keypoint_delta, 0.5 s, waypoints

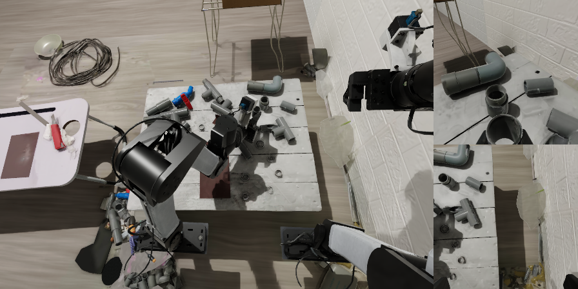R 267 395 260, 1 89 45, 100 1 -5, 95. L 54 623 378, 58 27 77, 80 0 -61, 25. Camera 700, -10 91 40, 99 11 0

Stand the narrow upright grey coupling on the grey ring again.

R500500500 L497486502492482512497482504
